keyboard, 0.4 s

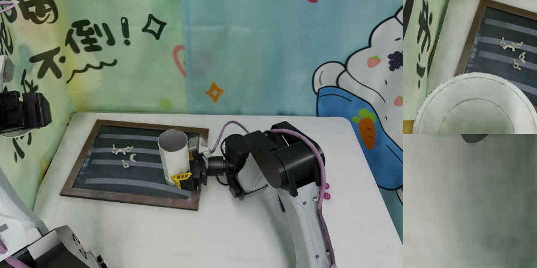R -76 662 450, -100 5 5, 5 1 100, 75. L -344 373 359, -10 81 58, 98 -2 20, 78. Camera 726, -1 76 65, 100 1 0

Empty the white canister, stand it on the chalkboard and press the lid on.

R> a1 f4 x35 L> d31 f17 w4 e5 x11
